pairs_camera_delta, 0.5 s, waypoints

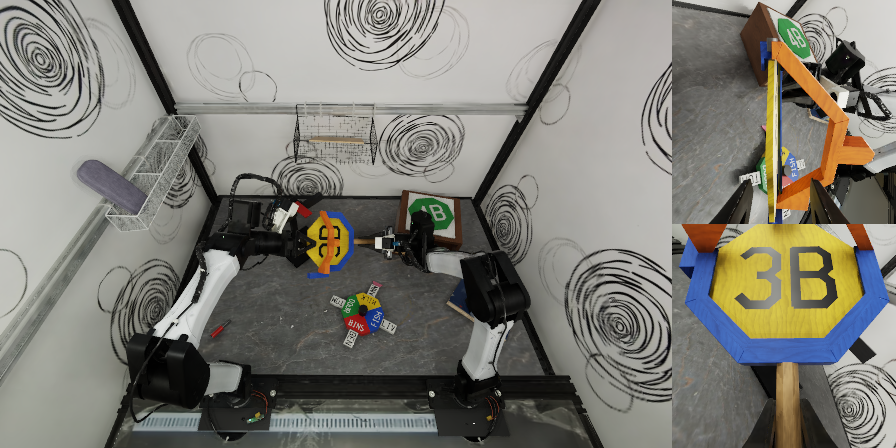R 84 55 885, -99 -2 13, 3 -100 2, 16. L -78 53 766, 82 6 57, 57 -1 -82, 44. Camera 894, 1 -64 -77

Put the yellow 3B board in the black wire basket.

R: position x=+1 y=-1 z=+0 rotation rx=+0.1 ry=+0.5 rz=+0.1 grip=-16 | L: position x=+11 y=-8 z=+17 rotation rx=+1.6 ry=-1.6 rz=-0.8 grip=+1
